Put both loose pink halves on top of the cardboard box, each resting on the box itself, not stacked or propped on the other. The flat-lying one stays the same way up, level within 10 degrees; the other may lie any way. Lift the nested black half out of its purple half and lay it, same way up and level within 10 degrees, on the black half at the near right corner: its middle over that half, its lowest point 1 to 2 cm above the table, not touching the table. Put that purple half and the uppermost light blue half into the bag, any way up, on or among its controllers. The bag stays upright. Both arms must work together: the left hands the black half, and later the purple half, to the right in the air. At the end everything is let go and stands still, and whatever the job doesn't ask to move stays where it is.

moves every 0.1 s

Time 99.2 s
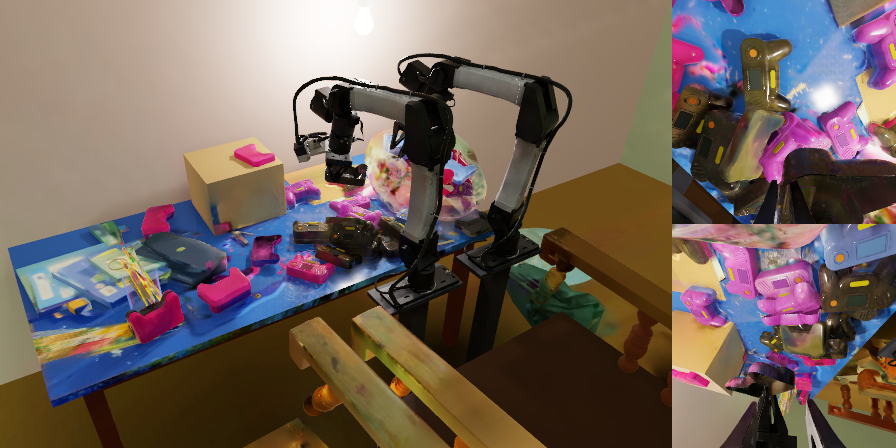C533 R539662582449586494552524418031 L499673568486598515497484599007

R501501497 L529493500505467500494
R501500497 L529493499505467500494
L530494498505467500494
L527494497504469500494
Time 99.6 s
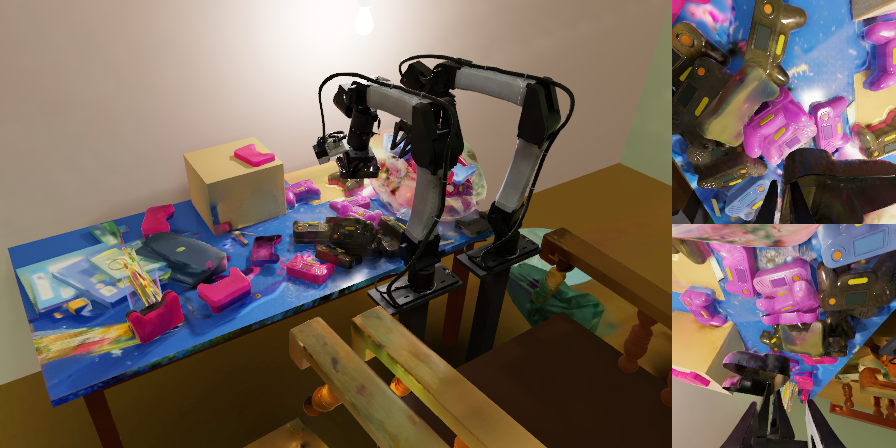C533 R540662581448585494550524417031 L511672571485598515470481593007

L522494496504471501494
L517495495503475501494
L509496493502481502494
L506496493502484502494
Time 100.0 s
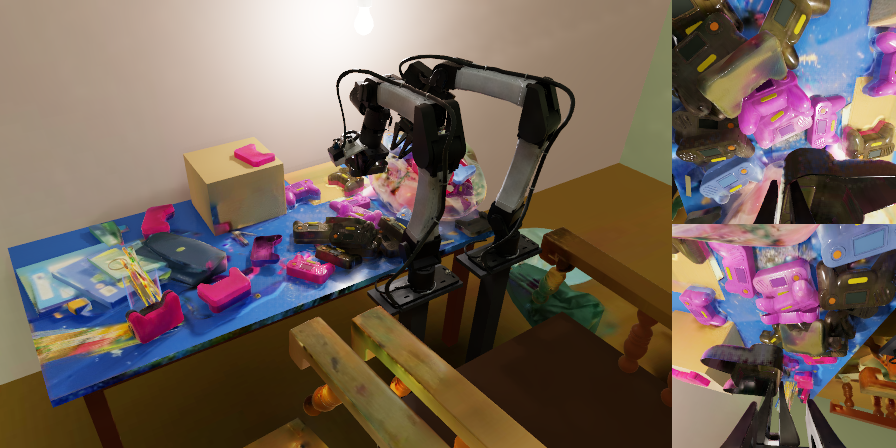C533 R540662581448585493550524417031 L517672572483597515451478584007

L506496493501487502494
L508496493501489502494
L507496494502490502494
L506495494502490503494
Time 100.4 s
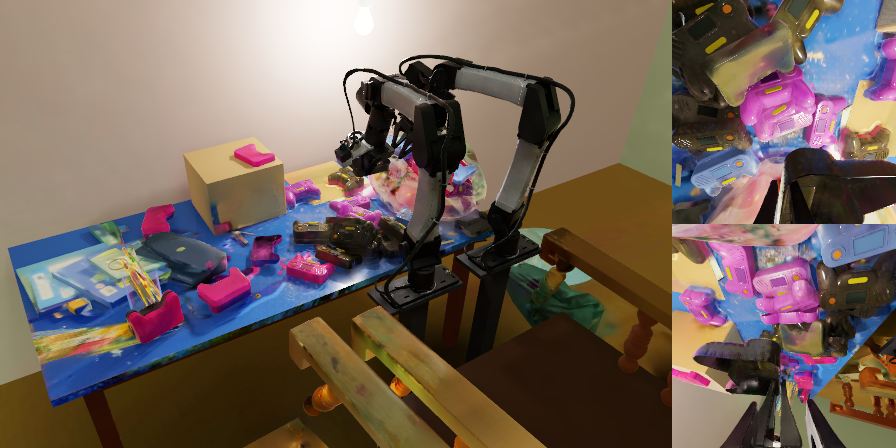C533 R540662581448585493550524417031 L520672573483597514443478579007

L506495493501490503494
L506496493501491503494
L502496493501493503494
L499496493501495503494
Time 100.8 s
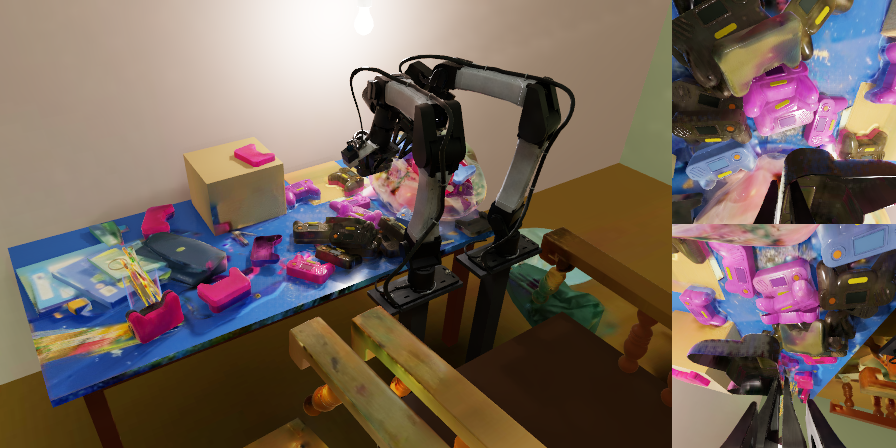C533 R540662581448585493550524417031 L522671573482597514438478575007

L497496492501497503494
L498496492500498503494
L498496492500499503494
L498496492500499503494
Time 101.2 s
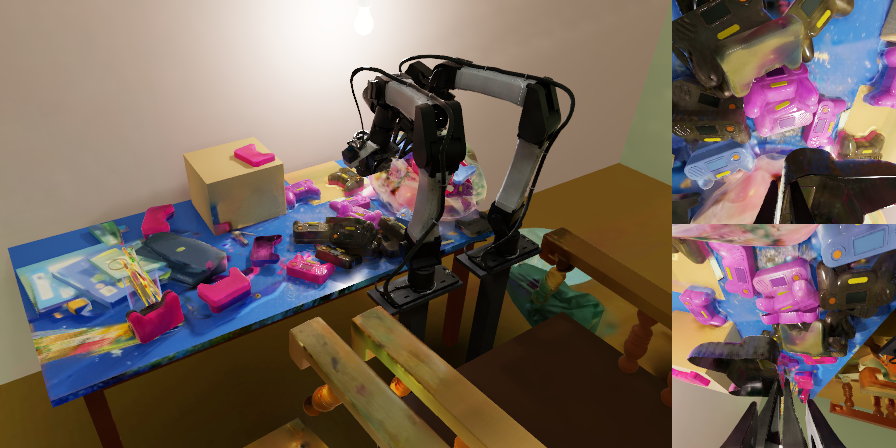C533 R540662581448585493550524417031 L522671573481597514436477574007

L498497493
L498499496
L499500498
hold
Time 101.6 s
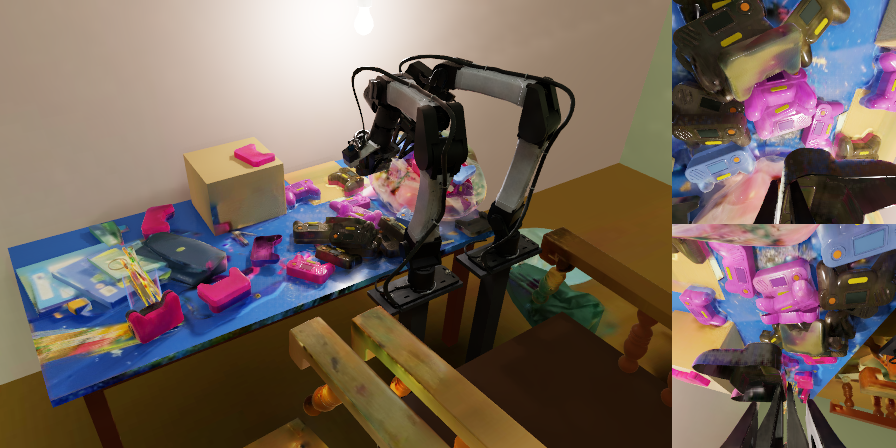C533 R540662581448585493550524417031 L522670571479597514437476573007

hold
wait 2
R496505500499499502500
R491509500498498503500
R490513498497497503500
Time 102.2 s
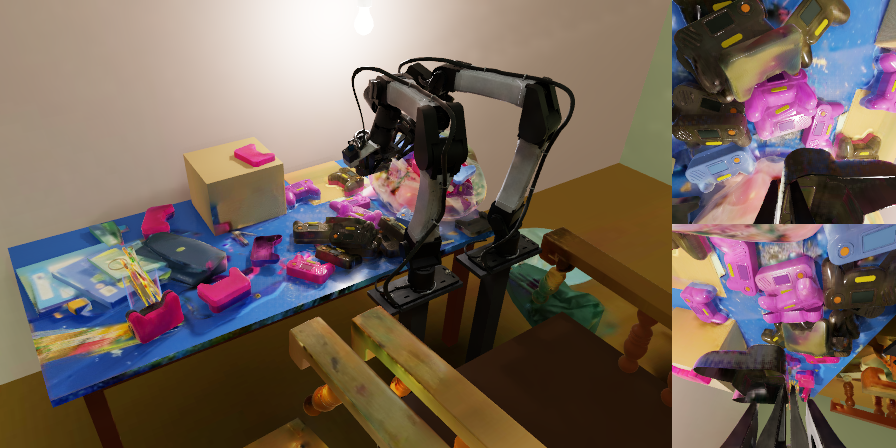C533 R538663582446584493550526417031 L522670571479597514437476573007

R489514497497497503500
R493512497498498501500
R494512497
R494511499
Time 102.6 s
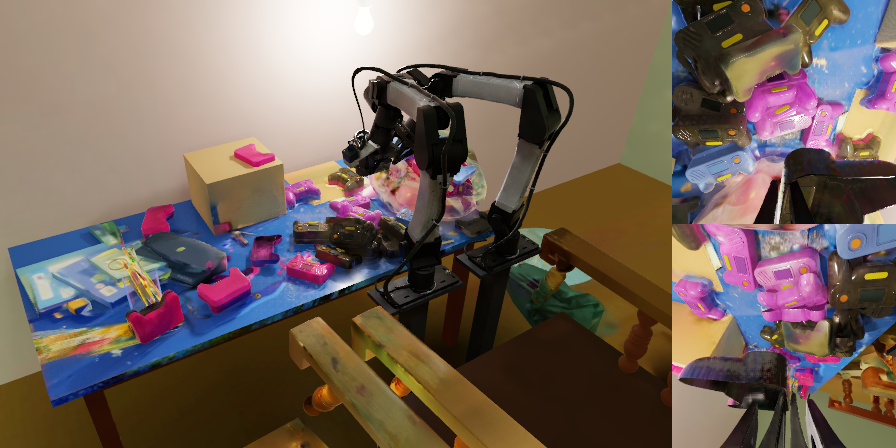C533 R535666581444582492552527419031 L522670571479597514437476573007

R494512499
R496510500
R496511500497501498500
R496512501498501498500
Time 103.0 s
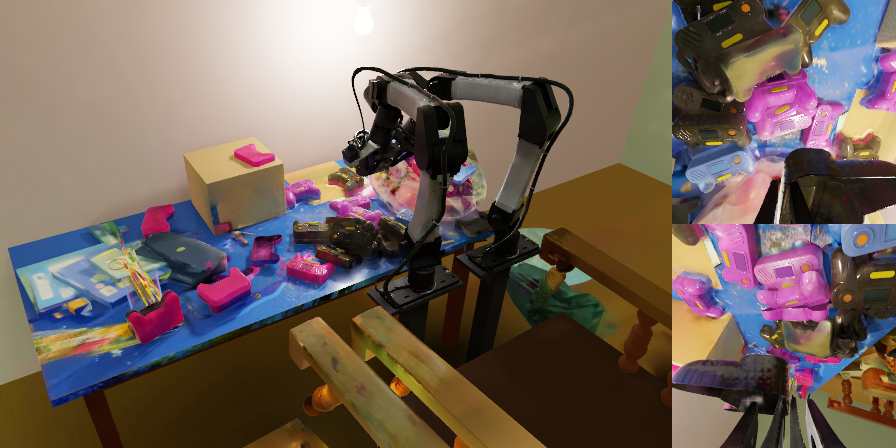C533 R534668581443582492552528419031 L522670571479597514437476573007

R495514500497501498500
R495514500497501498500
R496512501497501497500
R498510501497501497500
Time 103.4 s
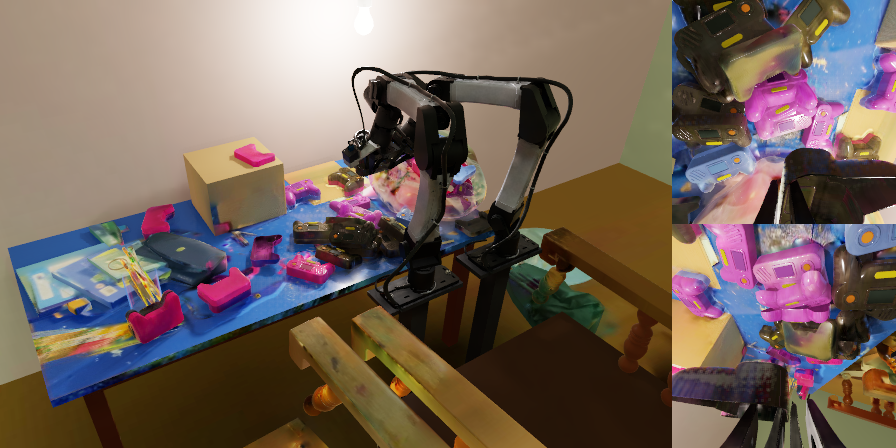C533 R533669580443581491552528419031 L522670571479597514437476573007

R498508501498501497500
R499507501498501498500
R499507501498501498500
R499507502498501498500
R499506502498501498500
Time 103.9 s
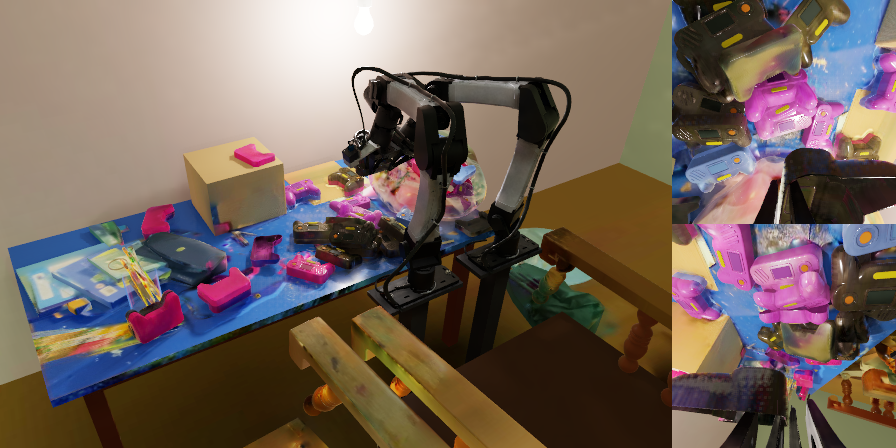C533 R533670580444582491552526419031 L522670571479597514437476573007

R499505501
R500502501
hold
hold
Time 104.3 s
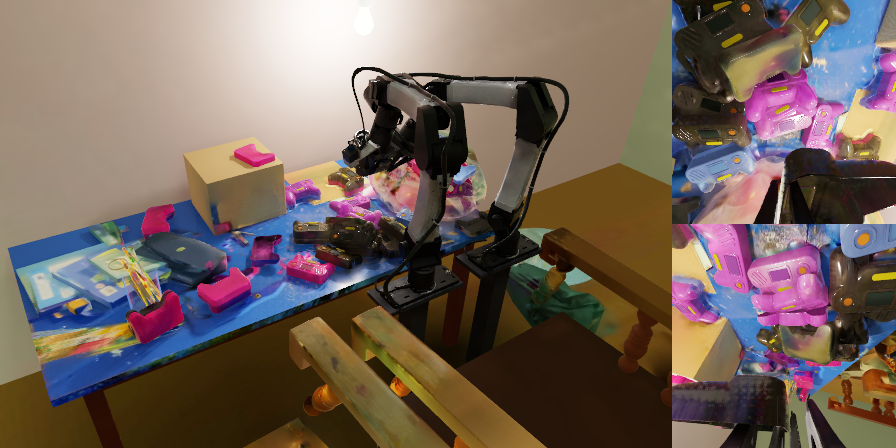C533 R532671580444582490552525418031 L522670571479597514437476573007

R500500501500500500469
R500500501500500500469
R500499501500500500491
R500499502500501500492
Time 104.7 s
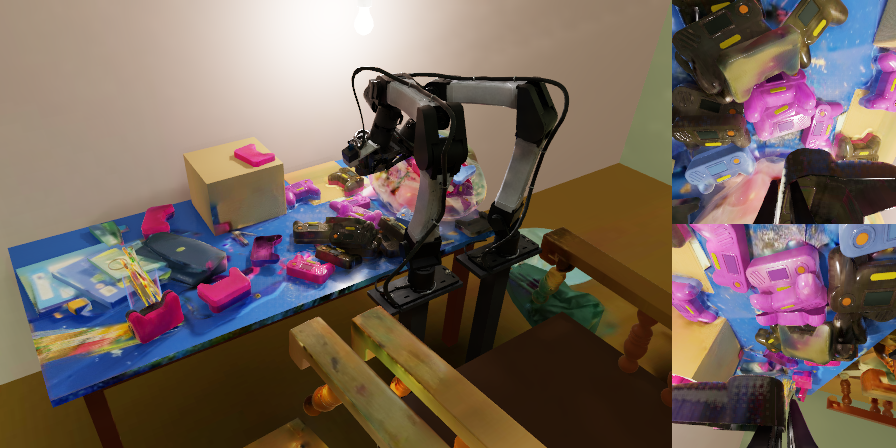C533 R533671580444582489553525419008 L521670571478597514437475574007

R500499501500500500492
R500499501501500500492
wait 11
L500500500500500500520
L500500500500500500520
L500500500500500500514
R499498500 L497499502
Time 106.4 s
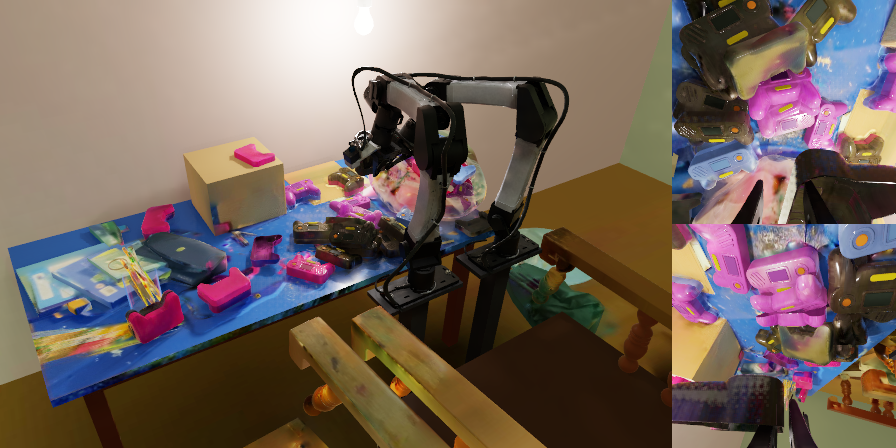C533 R533671580445583490552525418008 L522671571481597513435477573026

L497497502
L497495501
R499498500 L496487501
R499498500 L494479501
L483475496501502502500
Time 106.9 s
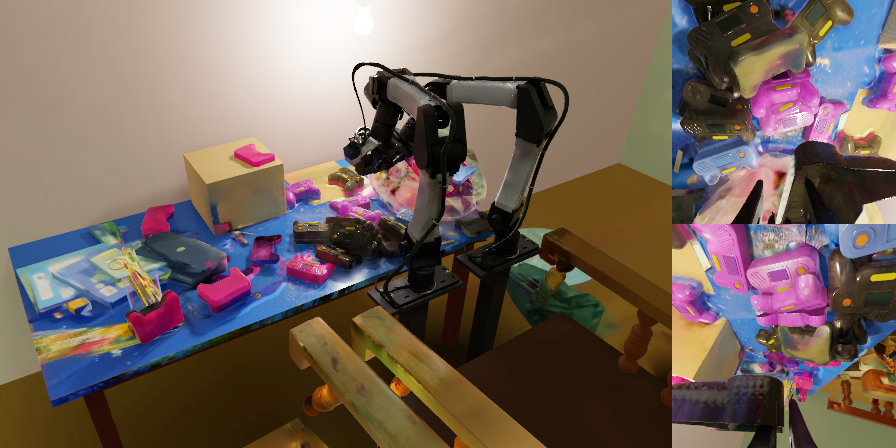C533 R533671580445583490552525418008 L522667570481597513435478573026

L472476489501502502500
L471482488501503502500
R510501498500501500493 L469491488500511502500
R520502495 L466499487499518502500
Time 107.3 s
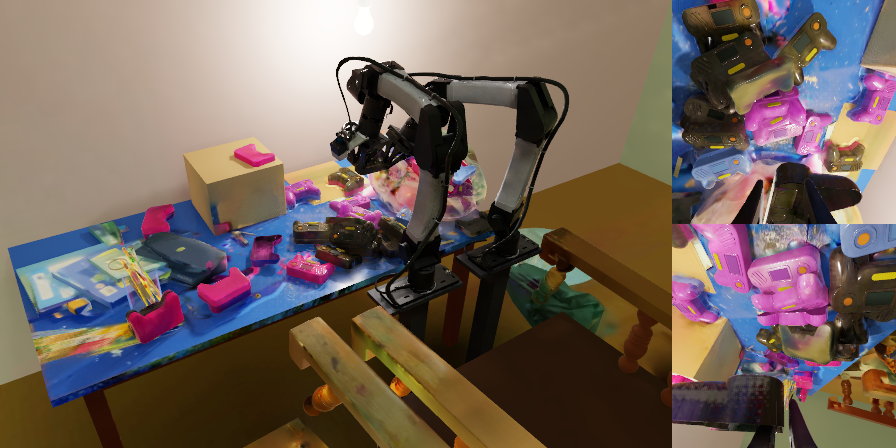C533 R533671580444582490552525418008 L512662565480597513434477572026

R523503493500501499493 L469501487499519502500
R534506490499502498493 L473504492499524502500
R542510487499501497493 L477508494498528501500
R537511488498501497493 L483509495498524501500
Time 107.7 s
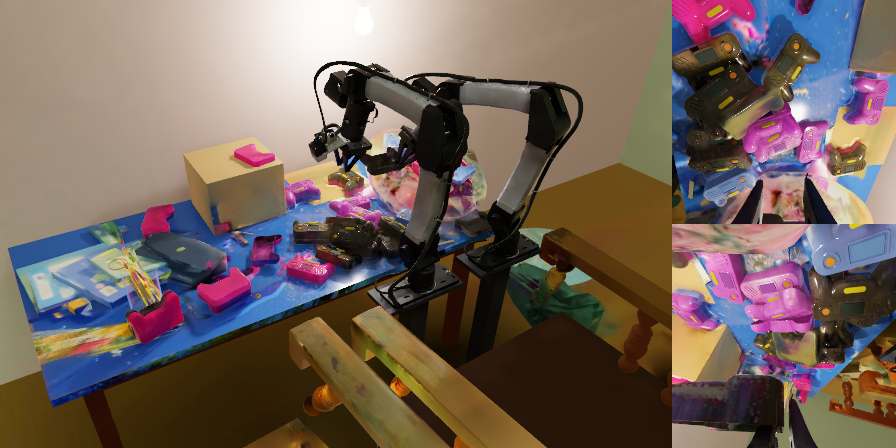C533 R542671579445583493549525416008 L503663562482597517447476582026

R536509487499500498493 L484512496497525501500
R539511486498500498493 L483512496498527501500
R534511486498499498493 L485511497498523501500
R534509486499499499493 L485511497497524501500
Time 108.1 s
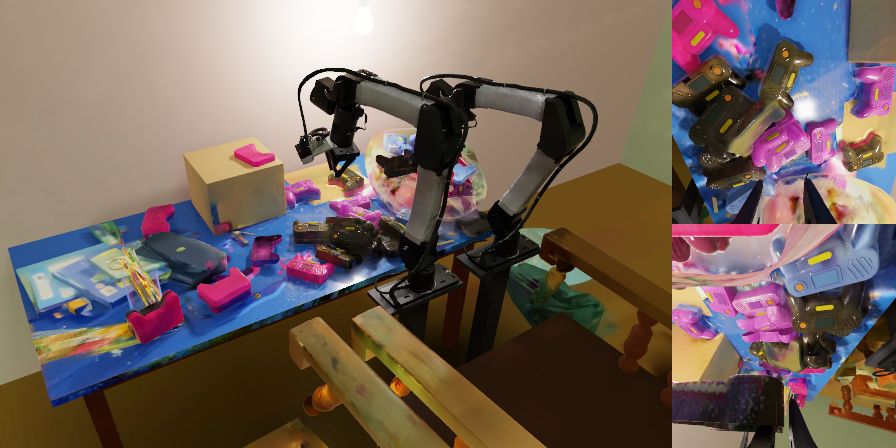C533 R553671576446584495547525415008 L498665560485597519464477591026

R538511484498499498493 L483511497498526501500
R533511485498499498493 L484510497498522501500
R532509485 L482509497499524502500
R536511483498498499493 L480508497500526503500
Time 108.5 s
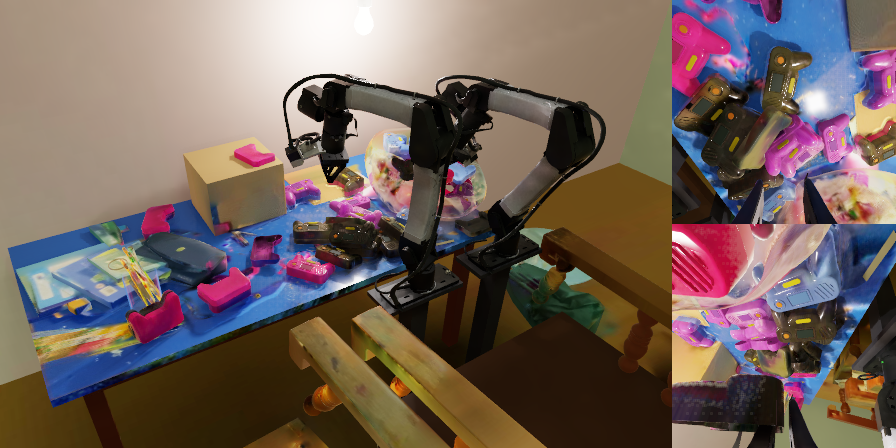C533 R564673574448585496545523414008 L494669559490598519482479596026

R530511484498498499493 L482506498500522503500
R530510485499497500493 L481505499500523503500
R534512484498497500493 L479504499501525503500
R528511486498497500493 L480502499501521504500
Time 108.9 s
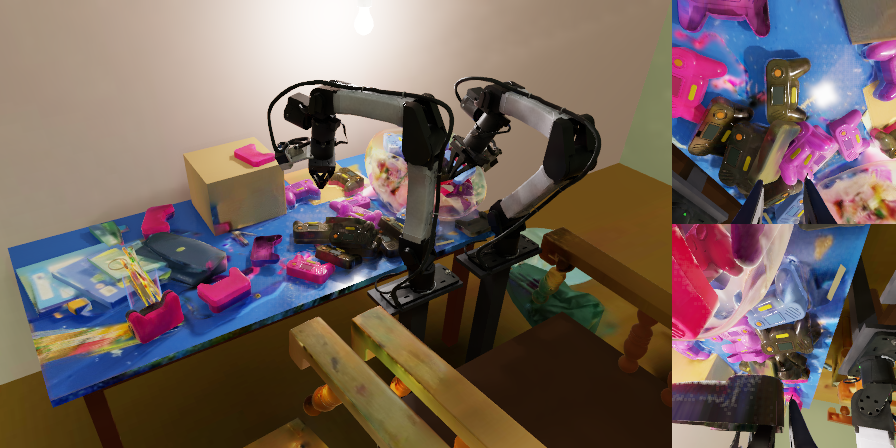C533 R576674571450587497541521411008 L488672557494598519500481598026

R527510487500495501493 L480503499501523504500
R532512487498495501493 L478503499501525504500
R527512488498495501493 L480502498501522504500
R518510491507492501493 L479504497501524503500
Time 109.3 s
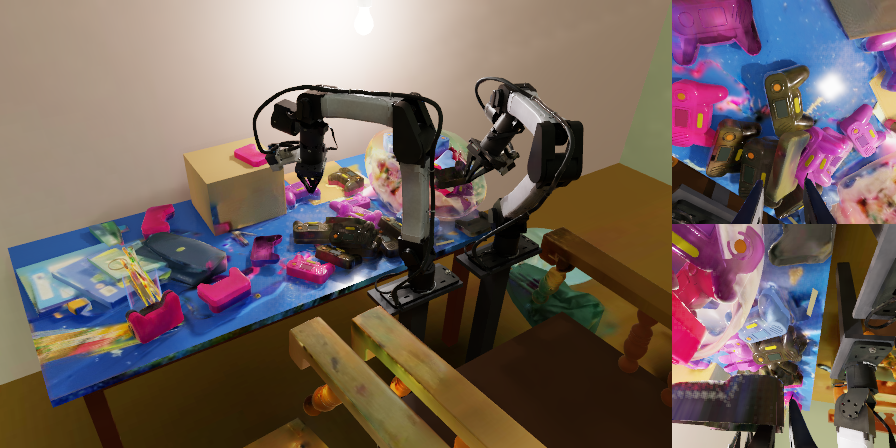C533 R586676569451587497539519410008 L483674556498598520519481596026

R514509492512492501493 L478504497501526503500
R515510491514494499493 L473506496501529504500
R515511491514495497493 L473508495500531504500
R515512491514495495493 L473507495501532504500
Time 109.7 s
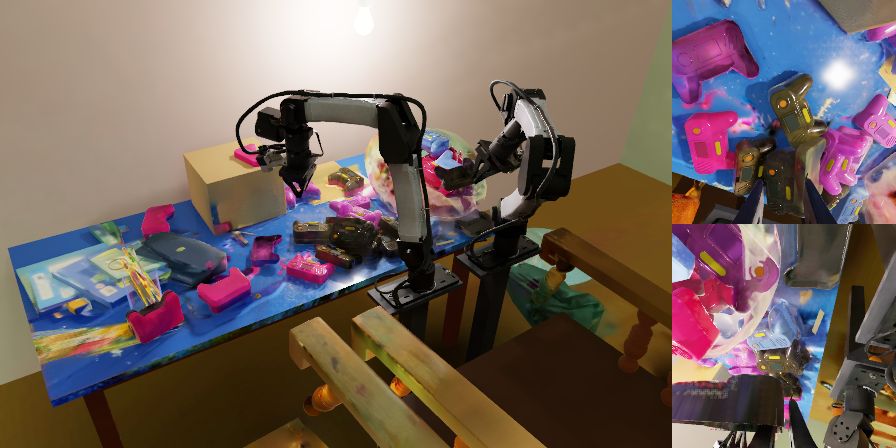C533 R591676569453587513541535416008 L475677555502598519541482589026

R516514492513496493493 L473507495501533504500
R520515493511496490493 L473507495501533504500
R523517494509496488493 L472508495501533504500
R528520494501497488493 L472508494501533504500
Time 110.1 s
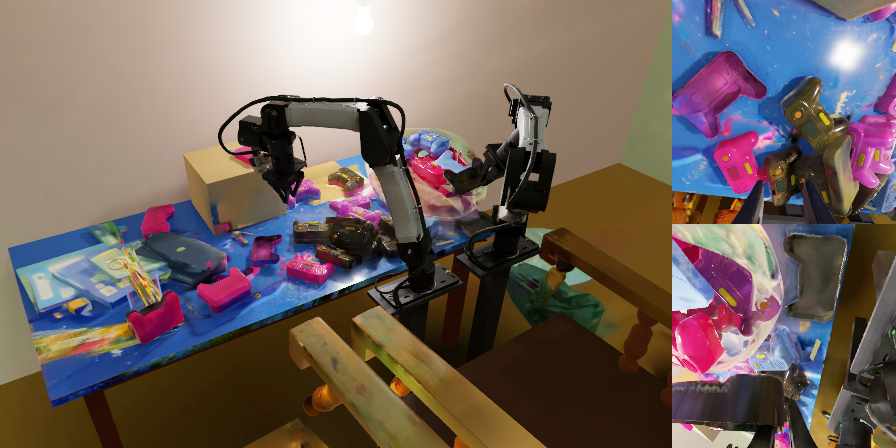C533 R599678569463589527543542420008 L468680553507598517565482574026

R531523494494497488493 L472509494501532503500
R527523494487495493493 L472509493501532503500
R521523493483495498493 L471510493501532504500
R515521493482495503493 L471510492501532505500
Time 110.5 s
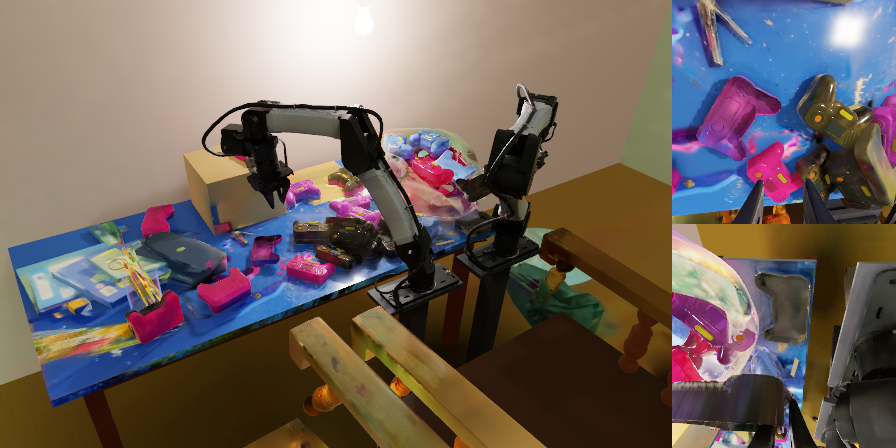C533 R608683570469594516545529416008 L460684552512598515583482553026

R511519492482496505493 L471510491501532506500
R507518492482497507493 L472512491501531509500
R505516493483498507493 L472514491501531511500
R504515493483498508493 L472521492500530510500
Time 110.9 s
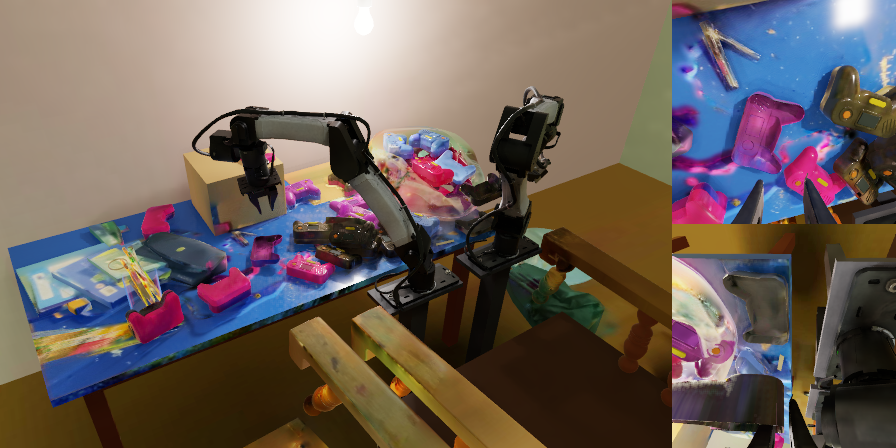C533 R611687569463593498545516412008 L453687550509599513595487528026

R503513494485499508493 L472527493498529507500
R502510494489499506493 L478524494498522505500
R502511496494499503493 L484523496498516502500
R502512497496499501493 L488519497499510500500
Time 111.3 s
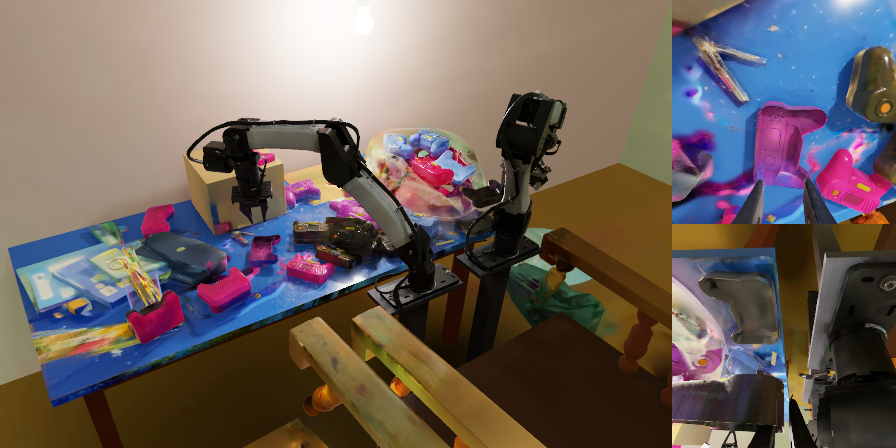C533 R612690570458590488545509411008 L448695550509599510599490510026

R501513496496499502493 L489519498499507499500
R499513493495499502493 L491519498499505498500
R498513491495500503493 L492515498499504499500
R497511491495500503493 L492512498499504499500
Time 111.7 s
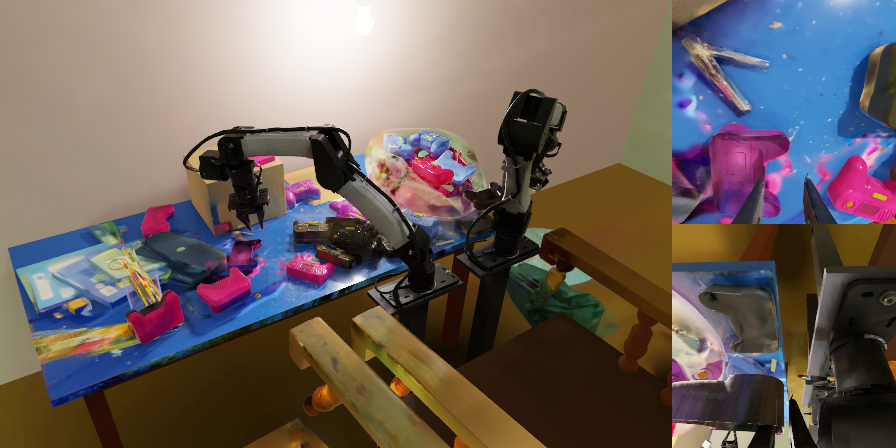C533 R614693571458590486545507411008 L446700550512599509599487507026

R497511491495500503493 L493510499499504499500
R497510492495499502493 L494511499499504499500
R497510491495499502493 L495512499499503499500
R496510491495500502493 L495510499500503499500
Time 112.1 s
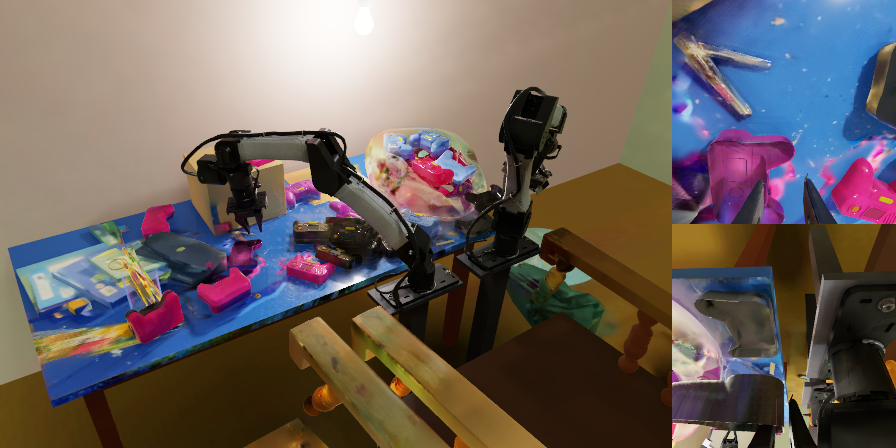C533 R615694571458590485545506411008 L445703550514599508599485506026

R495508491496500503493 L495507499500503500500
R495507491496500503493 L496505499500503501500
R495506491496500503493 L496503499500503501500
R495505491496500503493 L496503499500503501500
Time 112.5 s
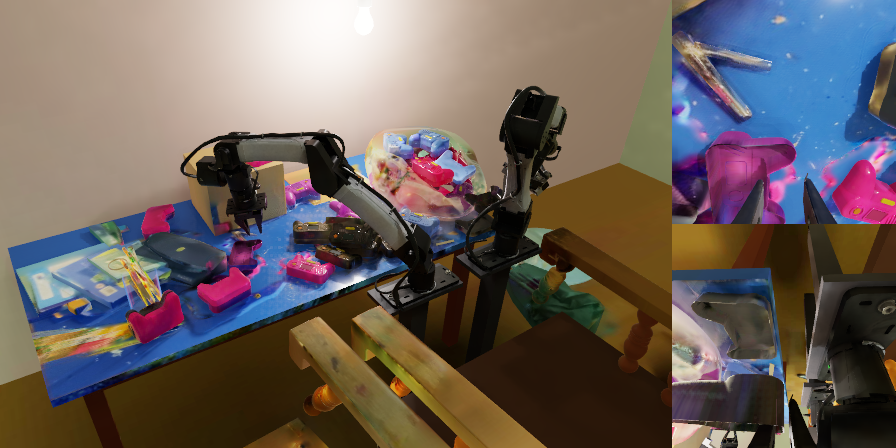C533 R615695571458589484545505411008 L445704550515599507599485506026

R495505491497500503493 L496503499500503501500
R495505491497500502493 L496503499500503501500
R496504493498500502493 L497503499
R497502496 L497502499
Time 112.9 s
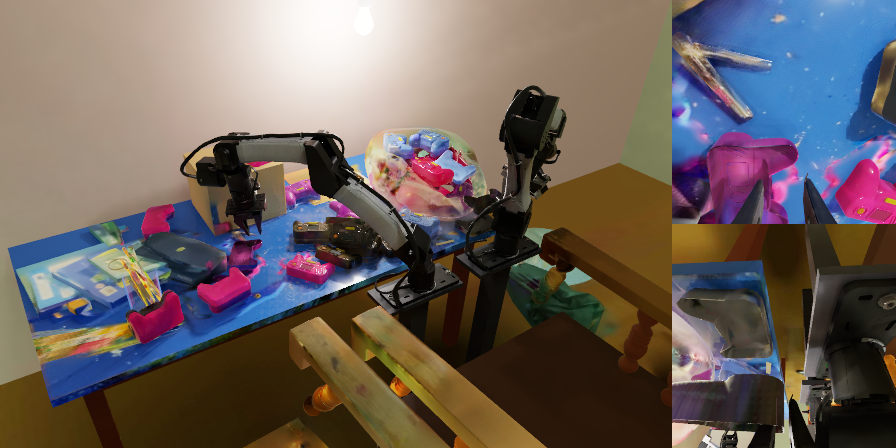C533 R614696569456588482545504411008 L445704550515599507599485504026

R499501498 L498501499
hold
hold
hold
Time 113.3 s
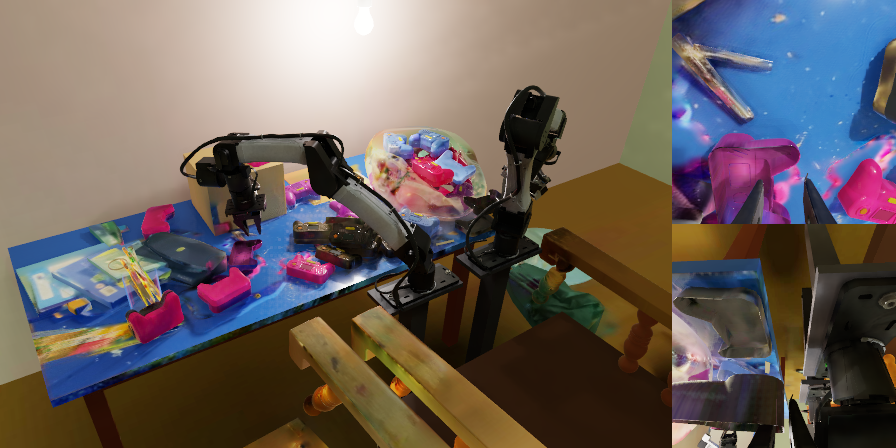C533 R613696569456588482545504411008 L444704550515599507599485503026

hold
R499506501498500499493 L493500497503499501500
R499513502497500498493 L487500495505499502500
R498517502495501497493 L482500494507499503500
R497518501493501497493 L481500494509499503500
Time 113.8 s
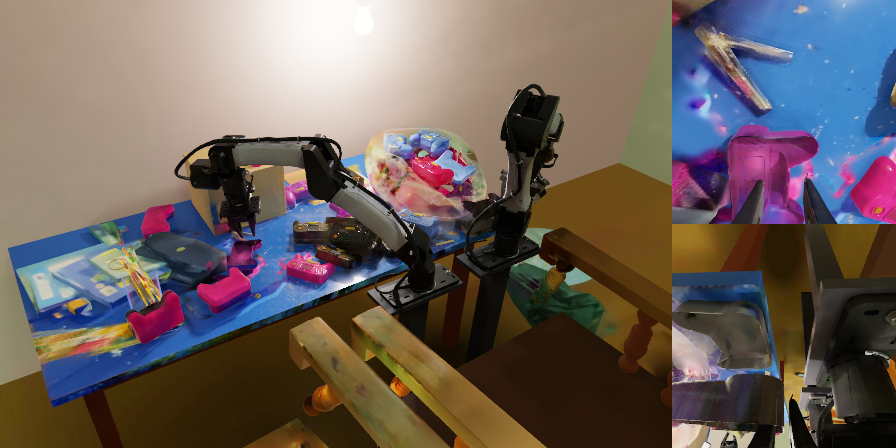C533 R614700570458589481546503411008 L440705547512599510599488504026

R497518500492502497493 L481500497510500504500
R498517500492502497493 L481500499510500504500
R498511499494502498493 L488499501508500502500
R498509500495502498493 L490499503508500502500
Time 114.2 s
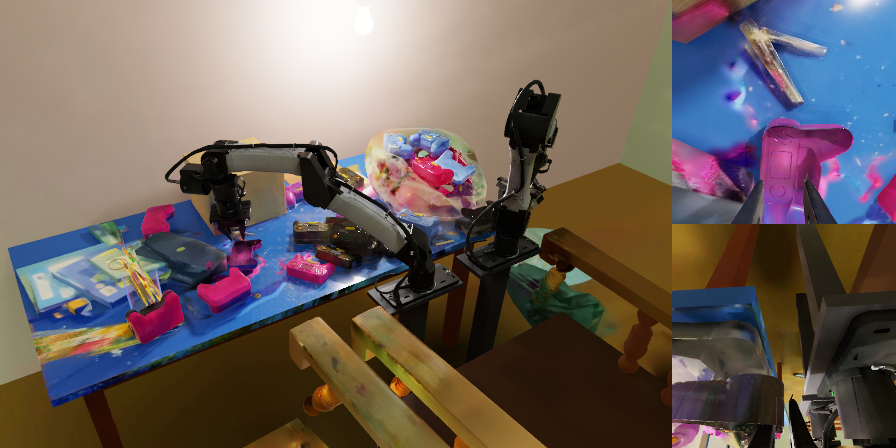C533 R613705570460589477545498411008 L434705545507598517600492504026

R498509501496501498493 L491499503507500502500
R497509500496501498493 L491499502507500502500
R497507499496501499493 L491499501506500502500
R498507500496501499493 L495499502505500501500
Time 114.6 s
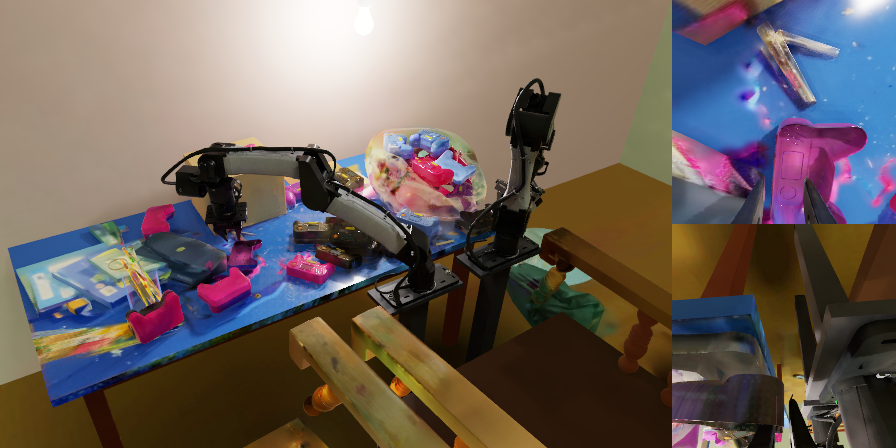C533 R613708570460589476545496411008 L431705544505598521600494505026

R498508501496501499493 L498499504504501500500
R497509501496501499493 L499499505504501500500
R497507500497501499493 L500499505503500500500
R498504499497501499493 L501500504
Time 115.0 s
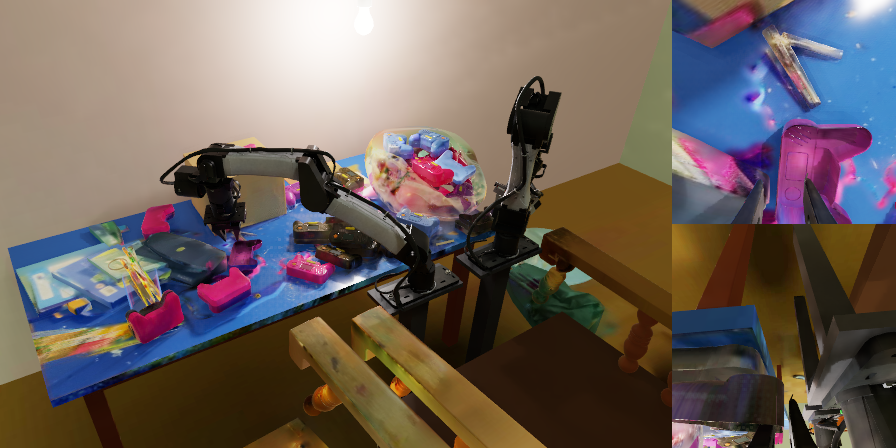C533 R613710571461589475544494411008 L430705545504597522600495504026

R498502499 L502500504
R498502499 L502500503
R498502499 L502500502
R498501499 L502501501
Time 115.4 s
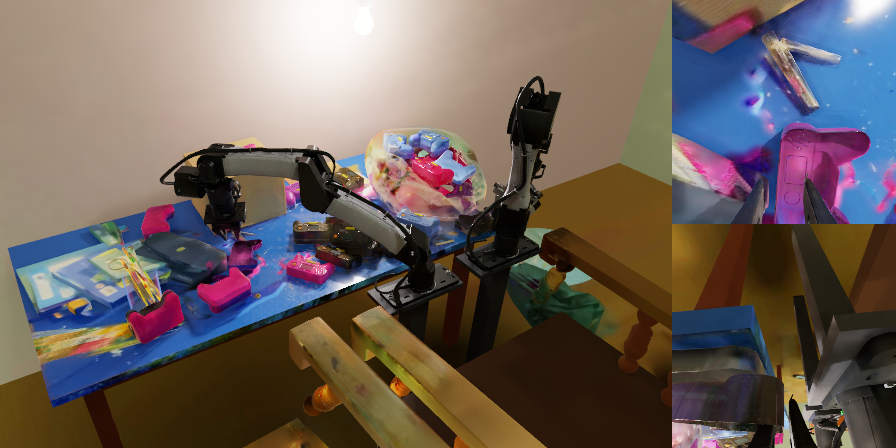C533 R613711571461588474544493411008 L431705545505597524600494504026

hold
L501498500
L500497500
L500496500
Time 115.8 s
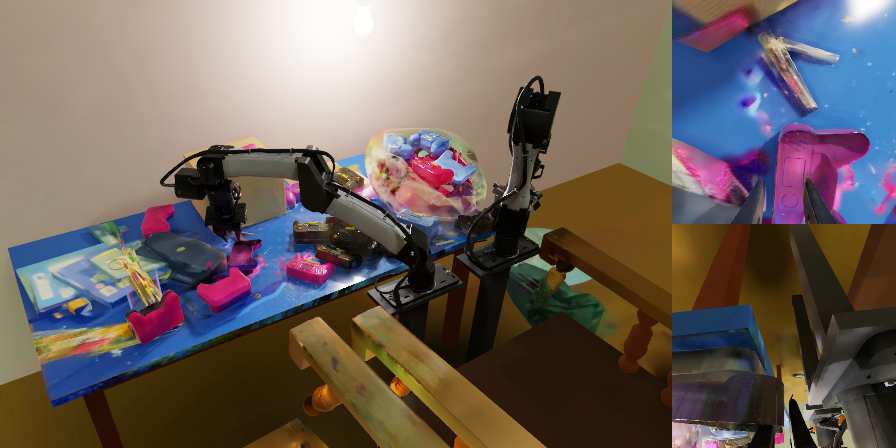C533 R612711570461588473544492410008 L431706545506597524600493504026

L500496500
L500496500
L499496500
L499495500
L499495500
L499501502501500501500
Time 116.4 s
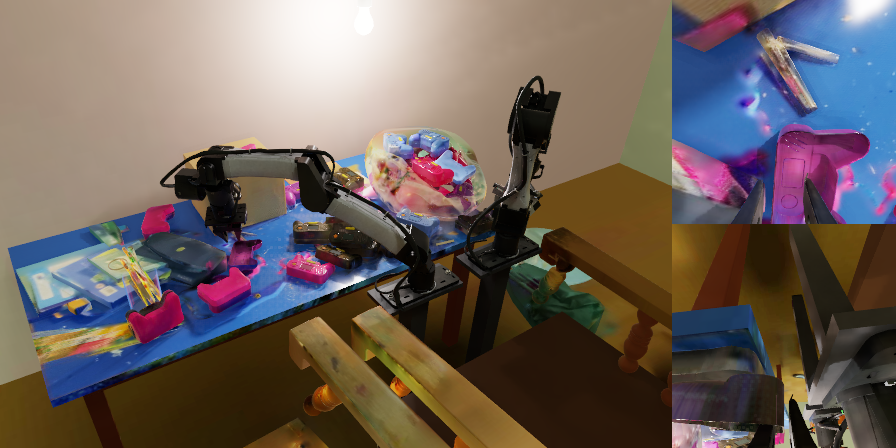C533 R612711570461588473544492410008 L431706545506597524600493504026

L499507503501501500500
L501511504
L501512505
L503510505
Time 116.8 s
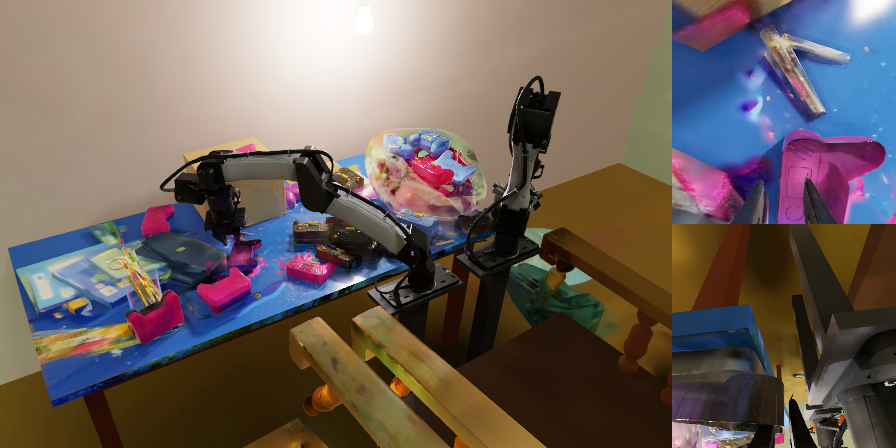C533 R612711570461588473544492410008 L430710546506597524600493504026

L503508505
L502507506
L503507506
L503506506
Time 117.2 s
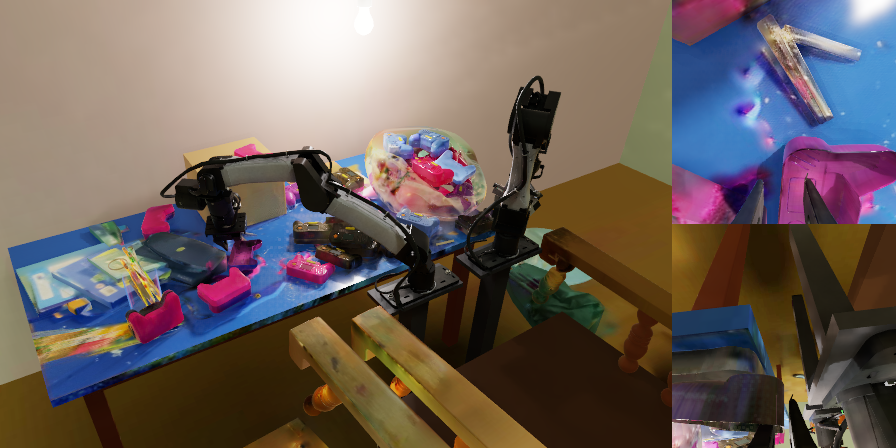C533 R612711570461588473544492410008 L430714546506597524600492504026

L503505506
L502502507
L502501507
L502500506
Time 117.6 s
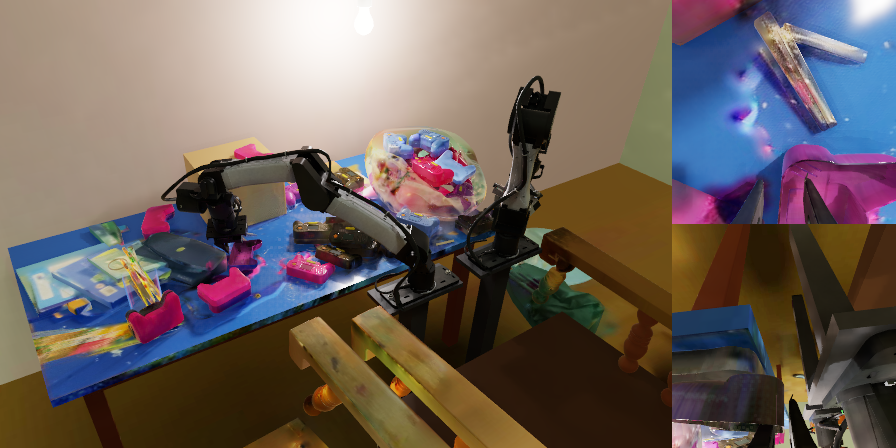C533 R612711570461588473544492410008 L431716546506597525600492504026

L502499505
L502498504
L502498504
L502498504
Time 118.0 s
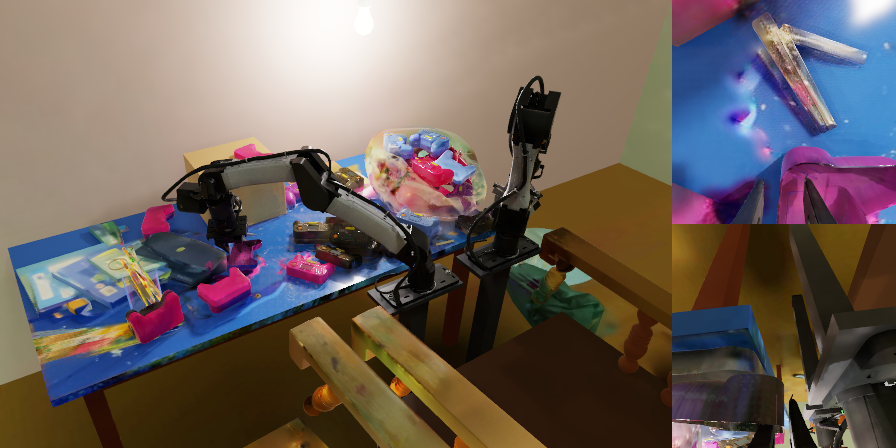C533 R612711570461588473544492410008 L431716547507597525600492504026

L502498503
L500497503
L500497502
L499497501
